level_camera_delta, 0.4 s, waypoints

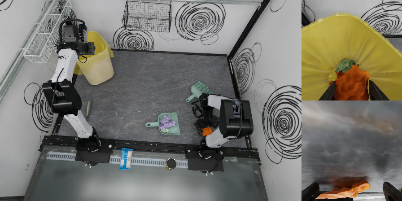R 342 928 310, 21 91 -35, 91 -6 41, 92. L -344 678 714, 6 67 74, 100 -1 -7, 44. Camera 945, 1 88 48, 100 -1 0

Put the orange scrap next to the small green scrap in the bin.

R493504491496501505501 L501468508513503499456
